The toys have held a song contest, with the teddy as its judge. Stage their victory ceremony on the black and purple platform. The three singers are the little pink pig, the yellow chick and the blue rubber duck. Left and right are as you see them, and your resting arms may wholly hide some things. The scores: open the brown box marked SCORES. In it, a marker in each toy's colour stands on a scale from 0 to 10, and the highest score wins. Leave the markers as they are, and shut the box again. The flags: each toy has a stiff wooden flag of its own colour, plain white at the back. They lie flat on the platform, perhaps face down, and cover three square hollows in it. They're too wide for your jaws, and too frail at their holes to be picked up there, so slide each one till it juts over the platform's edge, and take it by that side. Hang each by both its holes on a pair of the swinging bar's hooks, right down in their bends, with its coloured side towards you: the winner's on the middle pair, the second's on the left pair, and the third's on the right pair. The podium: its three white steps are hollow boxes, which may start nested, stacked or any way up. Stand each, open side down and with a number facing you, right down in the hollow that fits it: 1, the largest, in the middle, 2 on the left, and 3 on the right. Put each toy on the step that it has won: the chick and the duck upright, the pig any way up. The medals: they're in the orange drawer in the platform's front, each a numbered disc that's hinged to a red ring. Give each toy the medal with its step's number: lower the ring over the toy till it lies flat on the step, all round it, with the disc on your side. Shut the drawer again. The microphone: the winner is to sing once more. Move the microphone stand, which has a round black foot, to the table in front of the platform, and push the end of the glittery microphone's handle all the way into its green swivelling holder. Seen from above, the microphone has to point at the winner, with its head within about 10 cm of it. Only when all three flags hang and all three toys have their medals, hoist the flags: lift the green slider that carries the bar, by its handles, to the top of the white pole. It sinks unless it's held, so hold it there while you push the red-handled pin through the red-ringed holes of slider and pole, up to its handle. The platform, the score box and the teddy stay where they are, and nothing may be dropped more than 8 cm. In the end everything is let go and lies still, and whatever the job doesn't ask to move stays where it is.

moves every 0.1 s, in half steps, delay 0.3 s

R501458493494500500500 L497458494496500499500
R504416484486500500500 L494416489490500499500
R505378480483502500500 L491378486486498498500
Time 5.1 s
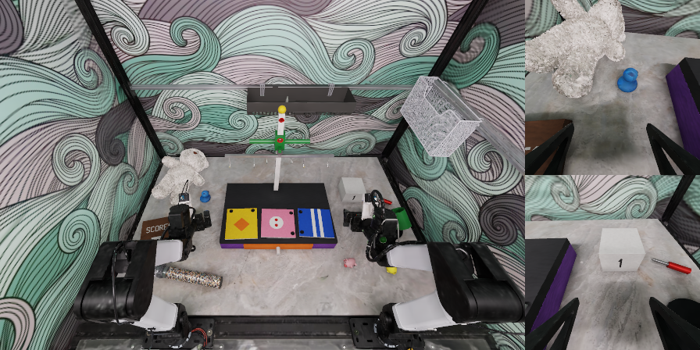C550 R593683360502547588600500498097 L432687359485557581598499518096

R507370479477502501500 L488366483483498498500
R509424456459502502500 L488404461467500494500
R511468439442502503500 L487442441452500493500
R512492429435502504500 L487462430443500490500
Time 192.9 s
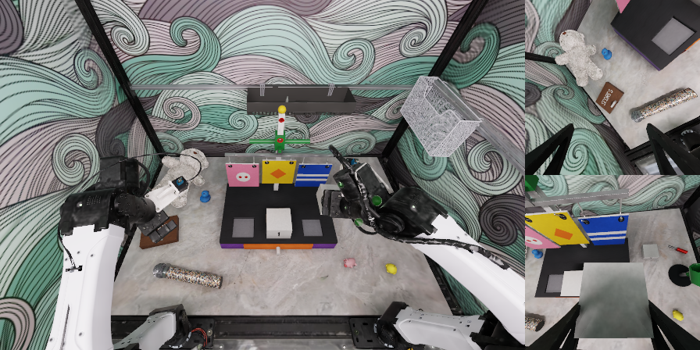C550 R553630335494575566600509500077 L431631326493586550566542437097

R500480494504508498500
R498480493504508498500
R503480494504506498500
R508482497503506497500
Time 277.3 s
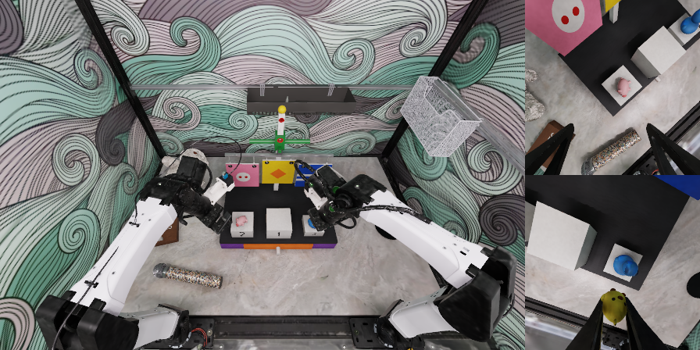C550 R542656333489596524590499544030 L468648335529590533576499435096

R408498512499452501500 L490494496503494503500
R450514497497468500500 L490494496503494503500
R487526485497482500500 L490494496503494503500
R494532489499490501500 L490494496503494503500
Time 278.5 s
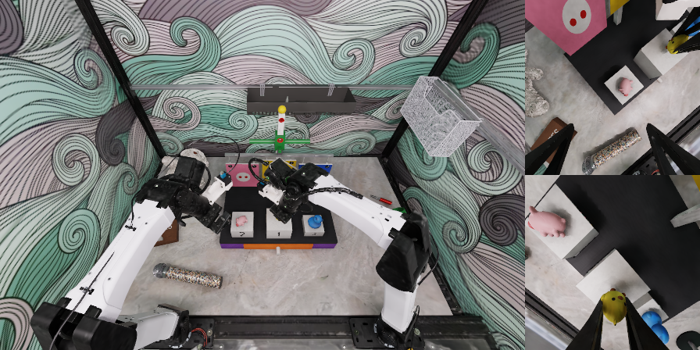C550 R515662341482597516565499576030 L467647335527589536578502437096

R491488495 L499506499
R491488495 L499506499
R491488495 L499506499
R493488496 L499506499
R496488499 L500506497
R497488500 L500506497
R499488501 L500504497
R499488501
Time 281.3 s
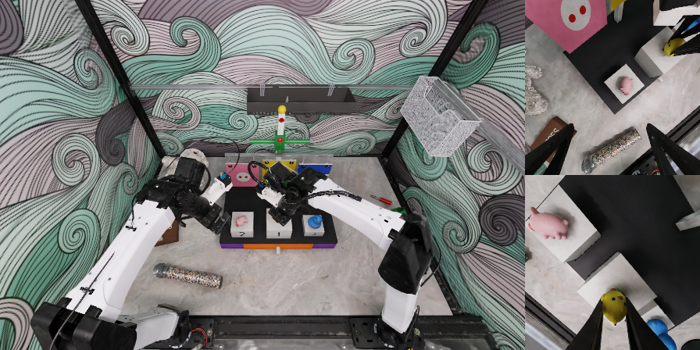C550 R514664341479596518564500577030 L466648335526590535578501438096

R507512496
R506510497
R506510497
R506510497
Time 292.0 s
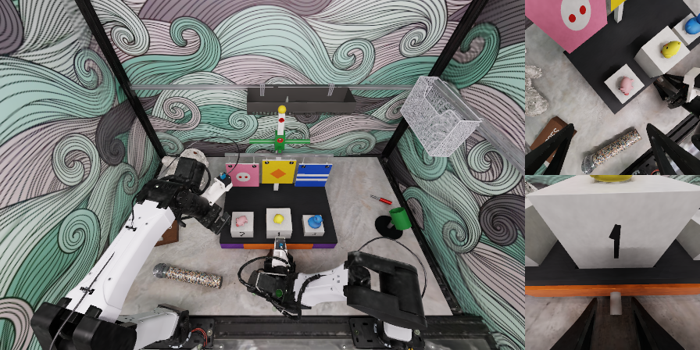C550 R514692323499546589600501500048 L466648335526590535578501438096

R500506500
R500506500
R500506500
R500506500
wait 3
R500502500500500500495
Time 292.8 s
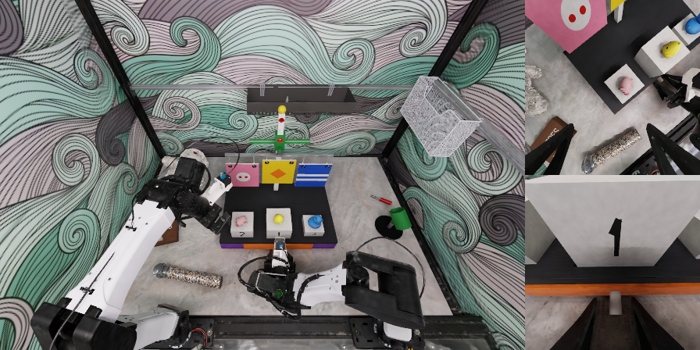C550 R514693323499547588600500500048 L466648335526590535578501438096

R500500500500500500495
R500500500500500500492
R500500500500500500492
R500500500500500500492
R500500500500500500492
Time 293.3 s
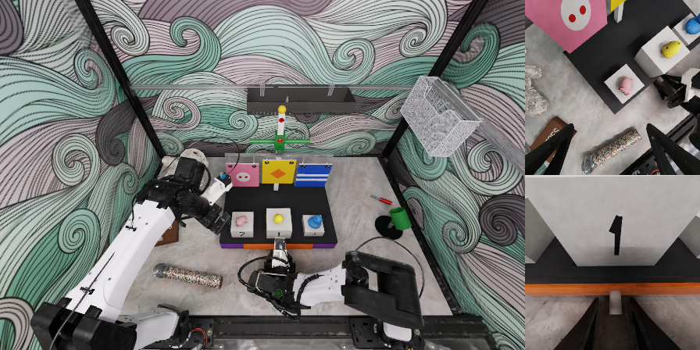C550 R514693323499547588600500501043 L466648335526590535578501438096

R500500500500500500492
R500500500500500500492
R500500500500500500492
R500500500500500500492
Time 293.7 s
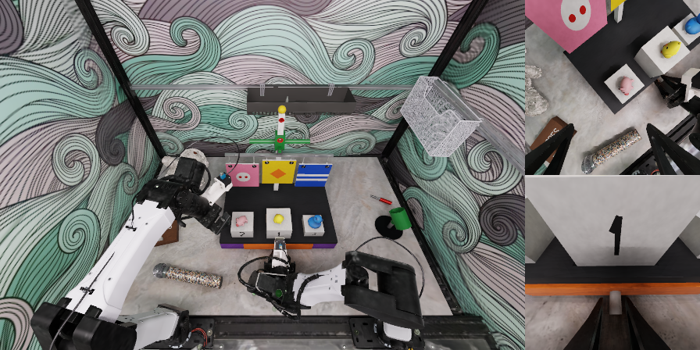C550 R514693323499547588600500501031 L466648335526590535578501438096

R500500500500500500492
R500500500500500500492
R500500500500500500492
R497498500501500501494
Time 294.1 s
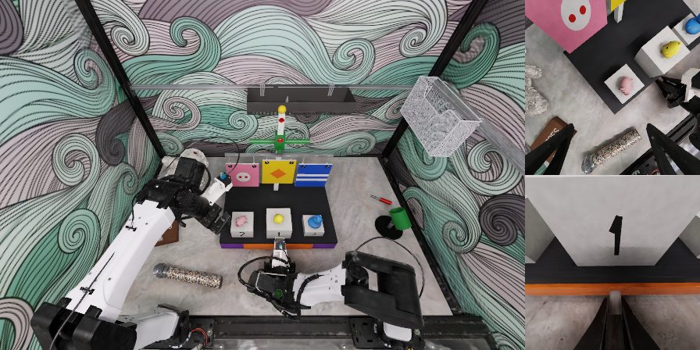C550 R514693323500547588600500500019 L466648335526590535578501438096

R496498499501498501494
R496498499501498501495
R496498499501498501495
R496498499501500501506
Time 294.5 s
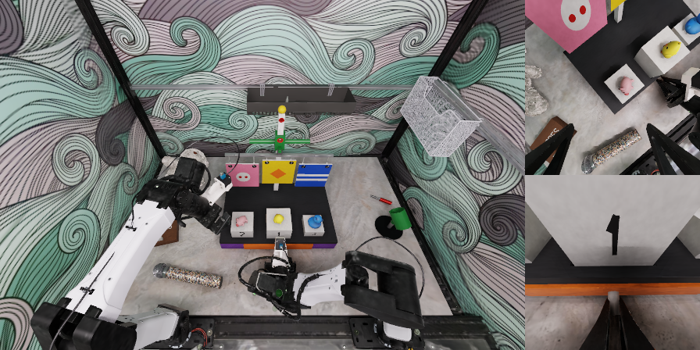C550 R515693323500547588600499500014 L466648335526590535578501438096

R496498499
R496498499
R496498499
R496498499
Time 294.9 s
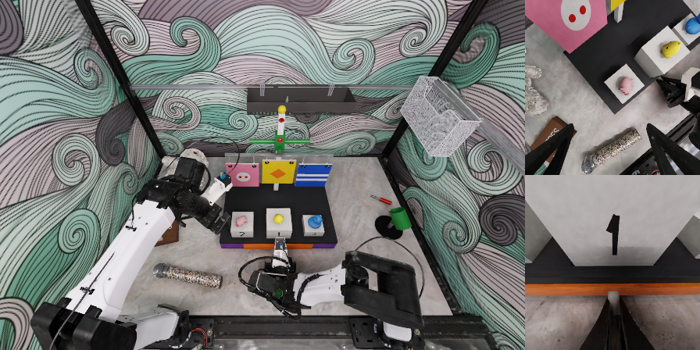C550 R515693323500547588600499500014 L466648335526590535578501438096

R496498499
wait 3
R498498479492500500500
R499500458482500502500
R500502436475500501500
R501502421466498501500
R501502412460496501500
R501504409456496502500
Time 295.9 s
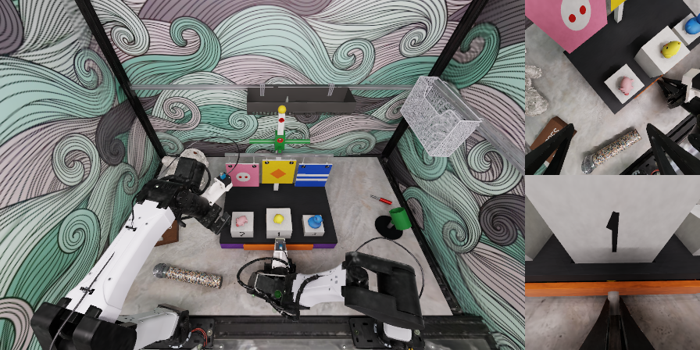C550 R515693322501548588600499499014 L466648335526590535578501438096

R501504409456496502500
R501504407456498502500
R501504409456498502500
R502502416459498502500
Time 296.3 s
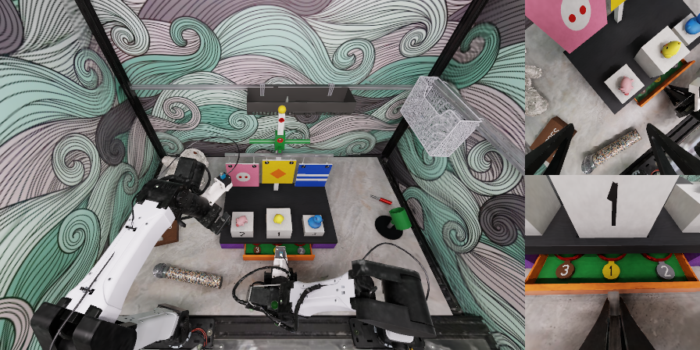C550 R515693312501558581600498499014 L466648335526590535578501438096

R501502429463500504500
R501502438466500504500
R501502443469500504500
R500502448472500504500
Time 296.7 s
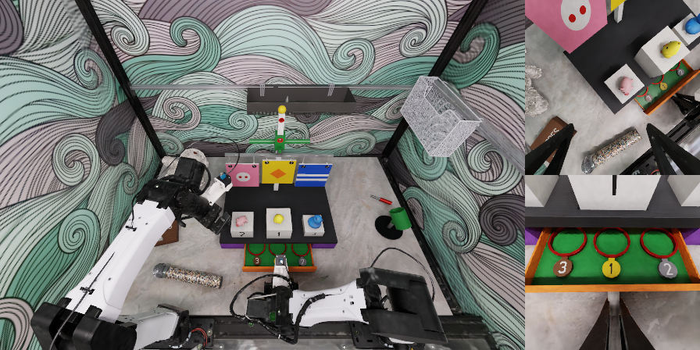C550 R515694303501568574600498500014 L466648335526590535578501438096

R500502453475498503500
R500502456476498502500
R500500456476498502500
R500500453475498503500
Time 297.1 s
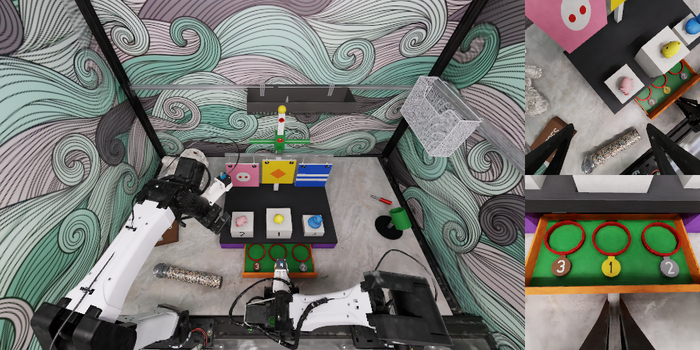C550 R515694298501573568600498500014 L466648335526590535578501438096

R502500452475498503500
R500500456477500503500
R501500465480500503500
R501500470482500502500
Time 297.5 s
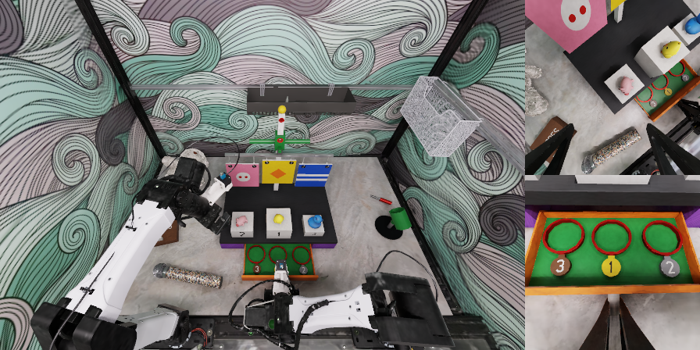C550 R515694295501576565600498500014 L466648335526590535578501438096

R499500472483500503500
R501500473483500503500
R501500473483500503500
R501500473483498503500
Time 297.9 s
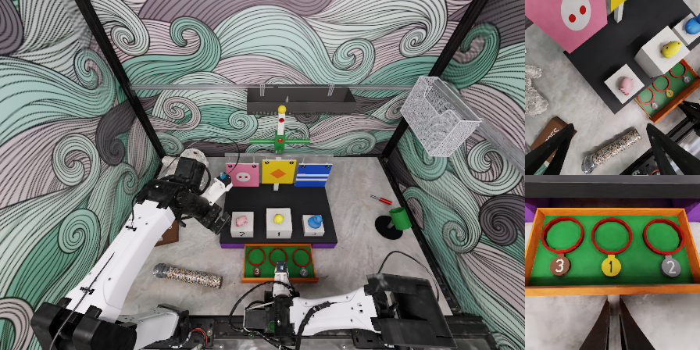C550 R515694294501577564600498500014 L466648335526590535578501438096

R501500473483498503500
R501500473484498502500
R501500473484500502500
R501500473484500502500
R501500473484498502500
R499500475486498503500
R499500475486498503500
R499500475486498503500
R499500475486498503531
R499500475486498503531
R502498480487500502519
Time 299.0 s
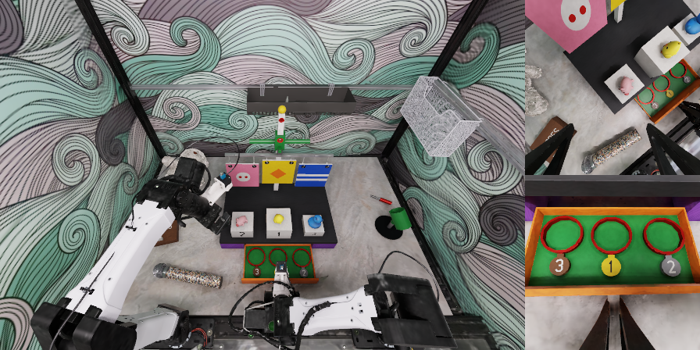C550 R515694293502578563600498500014 L466648335526590535578501438096

R505494486492500500500
R507492490
R506488494
R507488496
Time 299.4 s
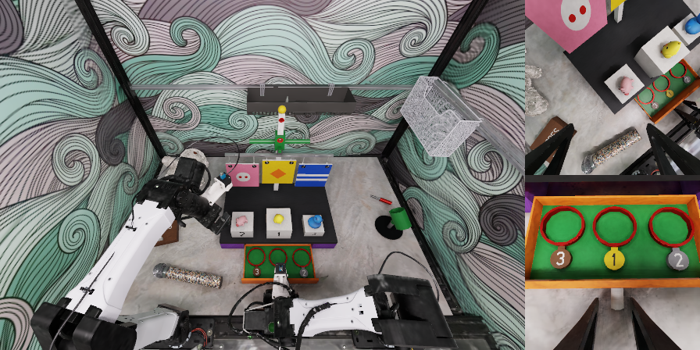C550 R514695291500581559600500500044 L466648335526590535578501438096

R507488496
R507488496
R507488496
R506486497
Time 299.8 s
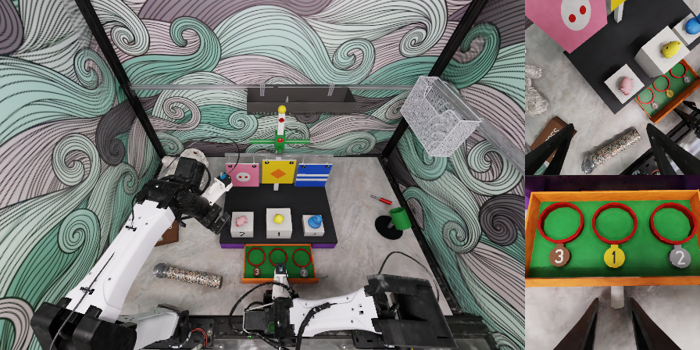C550 R514696290500582558600500500044 L466648335526590535578501438096

R506488497
R504490498
R504494498
R504494498
R503494500
R503494500
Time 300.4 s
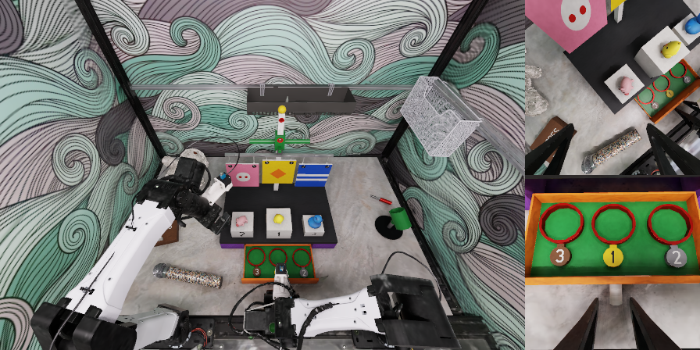C550 R514695290500582558600500500044 L466648335526590535578501438096

R503494500
R503494500
R503494500
R503496500
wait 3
R501480490 L521502475502532510500
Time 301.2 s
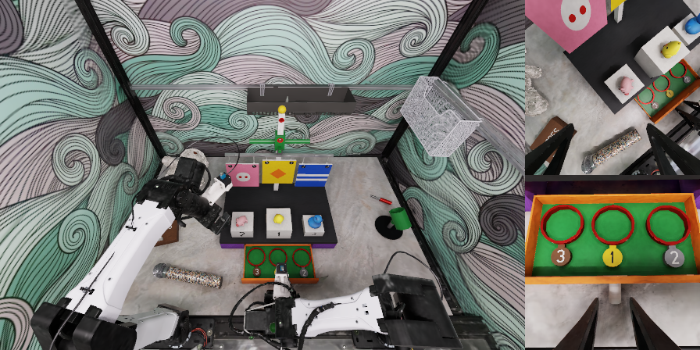C550 R515694290500582557600500500044 L466648335526590535578501438096

R501460479 L541504451505562521500
R509442479500504503500 L556506429505586530496
R522434485499508504500 L556508415507598537500
R568434512495524509511 L552512417507600539494
R600434534490536513511 L548514421508602541500
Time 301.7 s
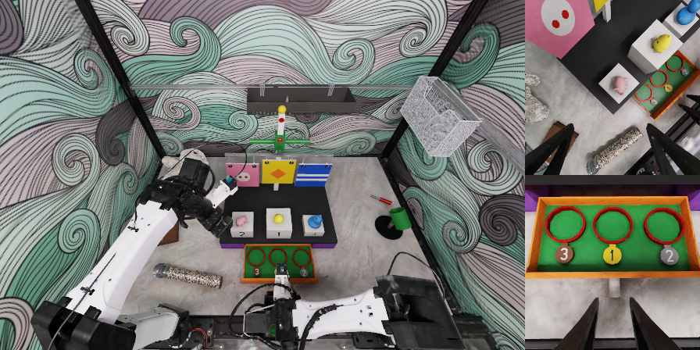C550 R514691288499582557600500501044 L471648332528590532567506426096

R626434551488546516515 L549522434508602541495
R637440559486550514509 L551532446508602541500
R636446552486548514514 L557552463508602541495
R634452548485546513509 L562564473510602542500
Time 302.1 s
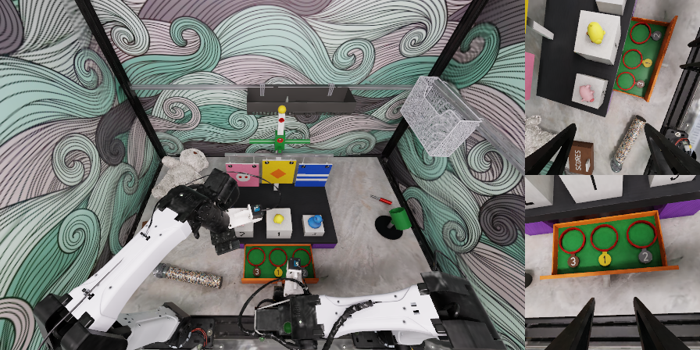C550 R522678290496583555599511490056 L482650319527594522520517403090

R631452545483546512514 L568574490511604541500
R628452545483544512509 L575580502512604539500
R624452541480540512514 L581588516512604536495
R616446541481536515509 L585590523514606535495
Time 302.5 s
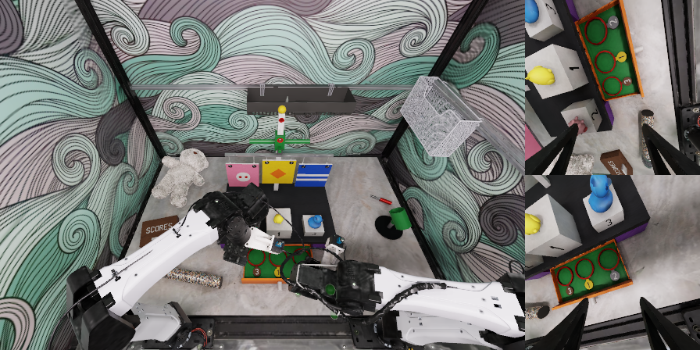C550 R542665300499586551590524463074 L493658311517598512465518408085

R600442540483530517513 L583590523512602534494
R586448535485524516509 L578588525512600531500
R553466523486510512505 L549570519509570522500
R527480515487500507500 L520556516506544514500
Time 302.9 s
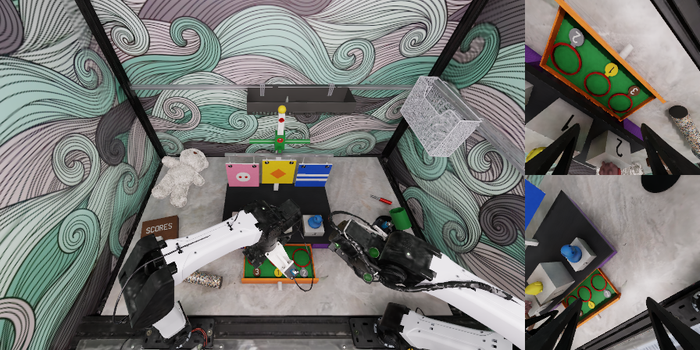C550 R564655308504589545570530435091 L506673312505599510421510439080

R504494507490490504500 L499530510504522510500
R494500506494490503500 L492520503500512508500
R492502509499492501500 L484518496497506511500
R492502512 L481518493496504513500
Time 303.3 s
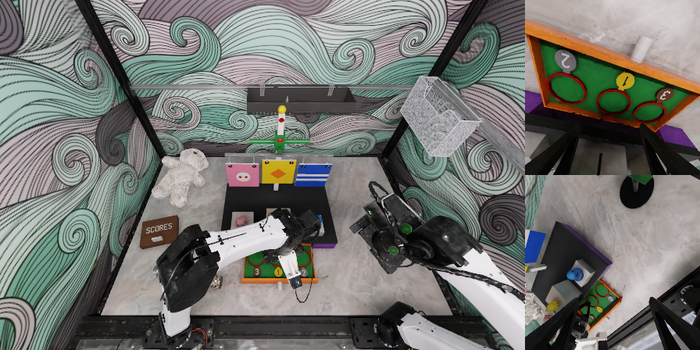C550 R575648312503591540559531426097 L516683315501599514405506469078

R493502513 L481518491496504513500
R493502513 L481518491495502511500
R493502513 L481520491495502511500
R493502513 L480520489495502511500
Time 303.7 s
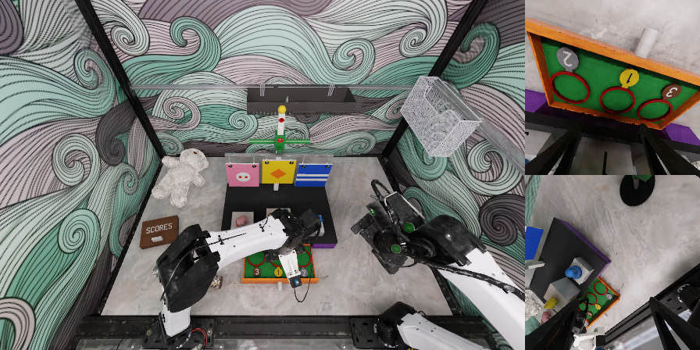C550 R575648311502592539561530426097 L516683316502599516404507471078

R493502513 L480520489493502513500
R493500513 L480520489493502513500
R495500511 L480518489493502513500
R496498510 L481518491495502511500
R497496509 L481518491495502511500
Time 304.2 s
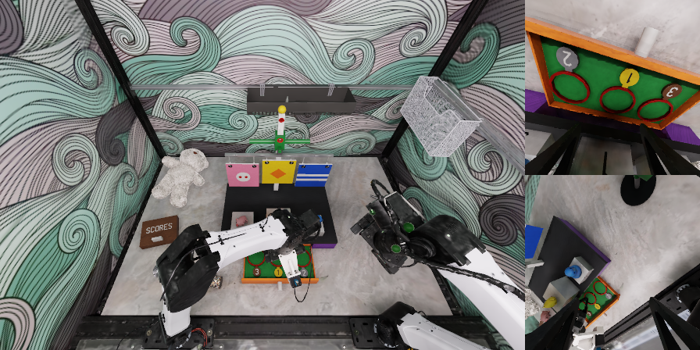C550 R575648311502592538562529427097 L516683316502599516404507471078

R497498509 L481518491495502511500
R497498509 L481518491495502511500
R497496509 L480518489495502511500
R499496507 L480518489493502513500
R499498507 L480518489493502513500
R499496507 L480518489493502513500
R499498507 L481518491495502511500
R499498507 L481518491495502511500
R499498507 L483516492495502511500
R499498507 L483514492496502510500
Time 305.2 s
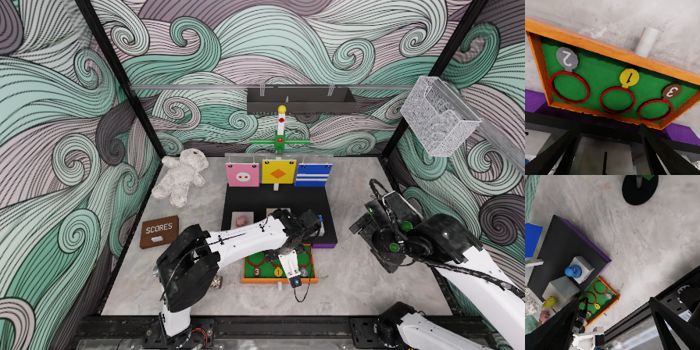C550 R575648311501592538563529428097 L516683316502599516404507472078

R499498507 L483512492496502510500
R499498507 L483512492496502510500
R499498504 L483512492496502510500
L483512492496502510500
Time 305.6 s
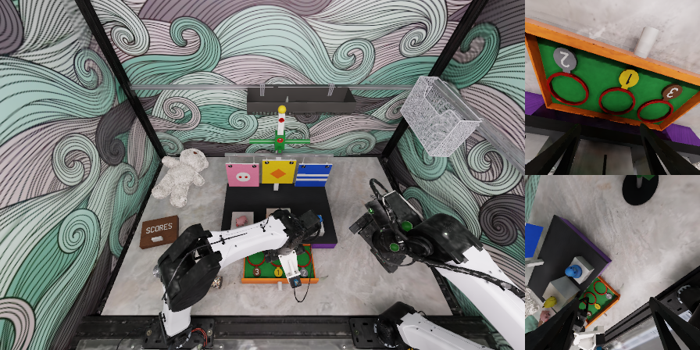C550 R575648312501592539562529428097 L516684316502599516404506472078

L483512492495502509500
L483512492495500509500
L484512490495500509500
L486510489495500509500
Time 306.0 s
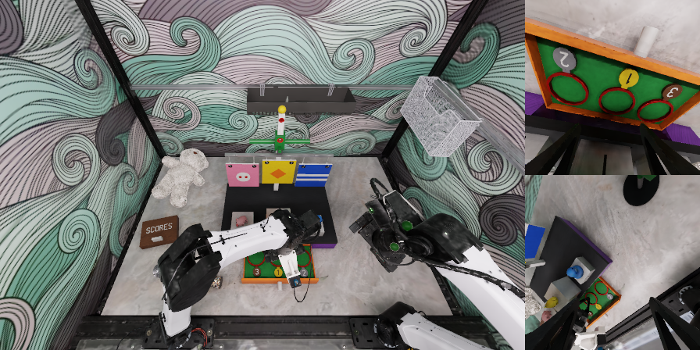C550 R575648312501592539562530428097 L516684316501599516404506472078

L486510489495500509500
L486510492496500507500
L486508492496500507500
L486508492496500507500
L486508492496500507500
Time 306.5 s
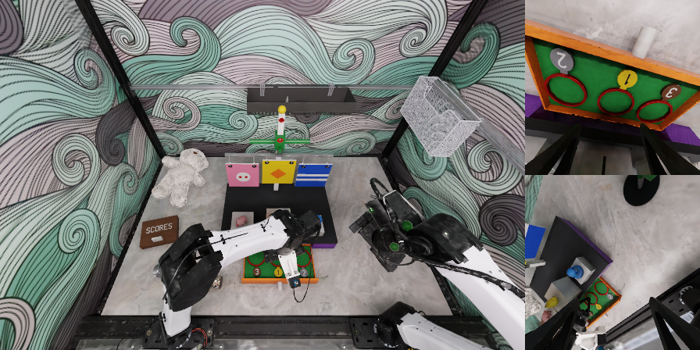C550 R574648312501592539562530428097 L516685316500599515404505472078

L486508492496500507500
L486508492496500507500
L487508493497500506500
L491508495
L494504497
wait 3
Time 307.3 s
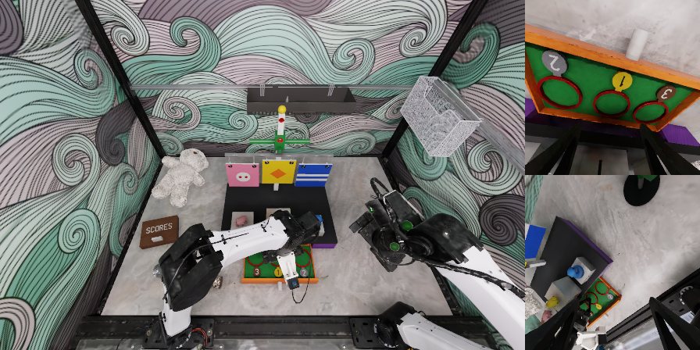C550 R574648312501592539562530428097 L514685315498599514404502472078

L497512497
L497522497
L499530499
L504532504
L510530507
L510526510
L512522511
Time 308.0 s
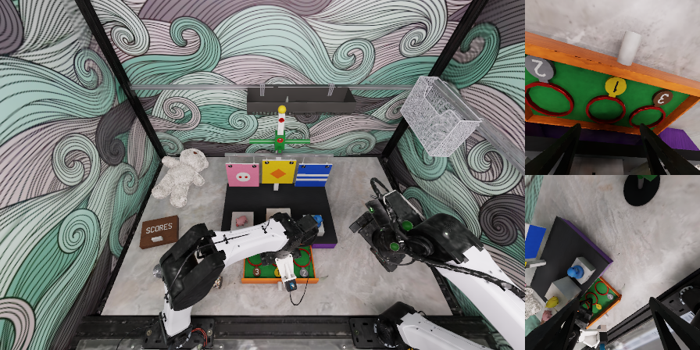C550 R574648312501592539562531428097 L513688314496599513404500472078

L512518511
L513518510
L512518508
L509516508
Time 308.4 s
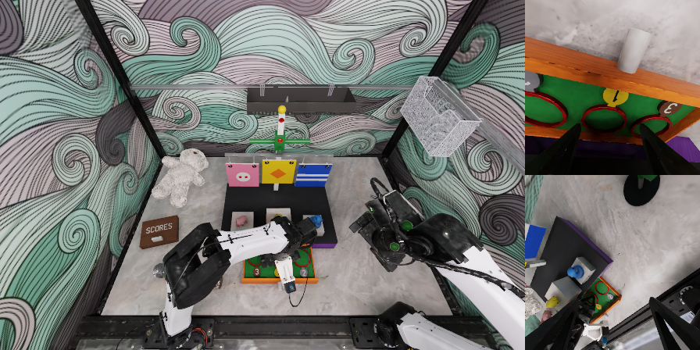C550 R574648312501592539562531428097 L512693314496599513404499472078

L507512507
L507506507
L507504507
L507504507
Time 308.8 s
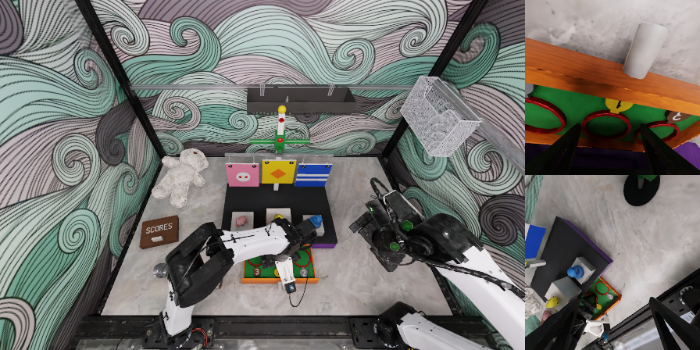C550 R574648312501592539562531428097 L513695314496599513404500473078

L506504506
L504504504
L504504504
L504504504
L504504504
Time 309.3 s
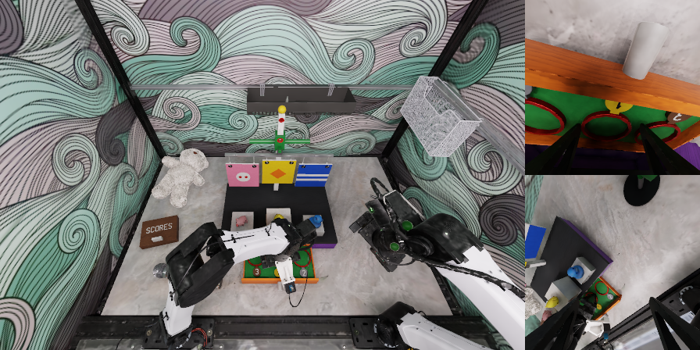C550 R574648312501592539562531428097 L513695315496599513404500473078

L506504503
L504504501
L504504498
L504504498
L504504498
L504504498
L504504498
L504504498
L504504498
L504504498
L504504498
L504504498
L504504498
L504504498
L504504498
L504504498
L504504498
L504504498
L504504498499500499495
L504504498499500499495
L503504497499500499490
L501504496497500500490
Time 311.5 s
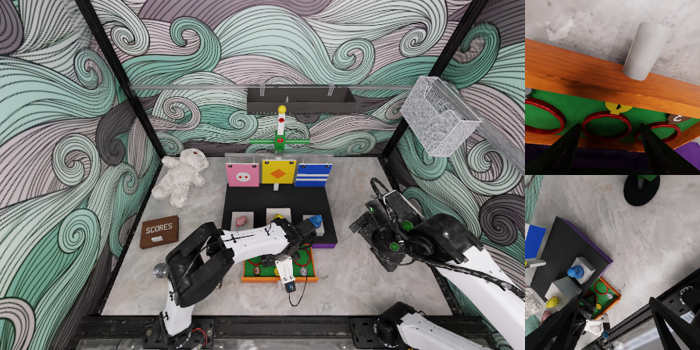C550 R574648312501592540562531428097 L513695315497599514404501473077

L500504494497500500490
L500504494496500502490
L500504494496500502495
L500504494497500500495
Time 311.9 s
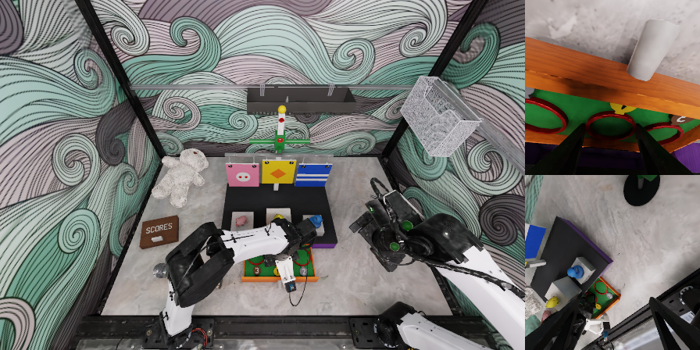C550 R574648312501592540562531428097 L514695316497599515404502473066

L500504494496500502495
L500504494497500500505
L500504494
L500504494
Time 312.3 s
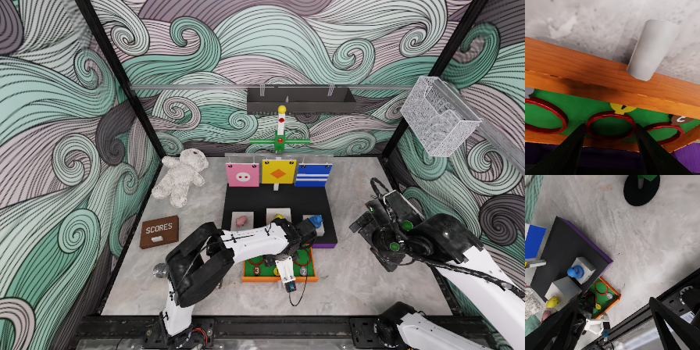C550 R574648312501592540562531428097 L514695316497599515404502473065

L500504494
L500504494
L500504494
L500504494
L500504494
L500504494
L500504494
L500502494
L500504494
L500492486
L499480477
L498460476
L499440475
L499416475
L500394480
L509362503507496487500
L510344515512494481500
L503328523516492477500
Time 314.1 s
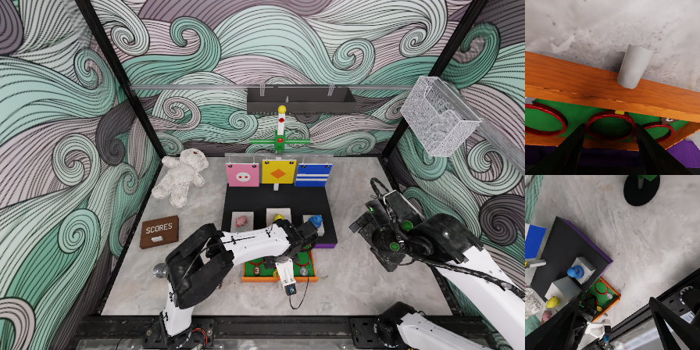C550 R574648312501592540562531428097 L513693313495599513404499474065

L498322526519490474500
L488330536519486474500
L481342546519484477500
L482380563515480484500
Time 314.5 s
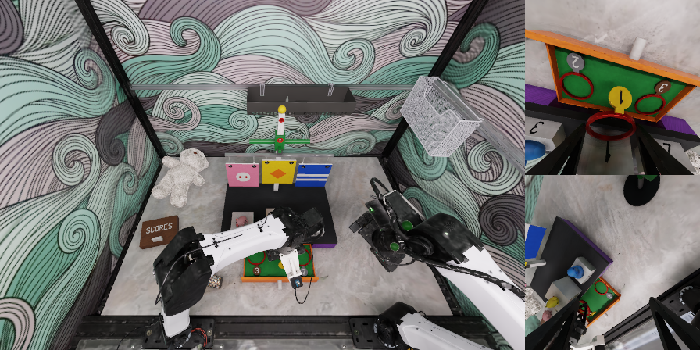C550 R574648312501592540562531428097 L517675316504598518404509473065

L482412571512478487500
L483438573510480493500
L487464548506486497500
L490476540504488498500
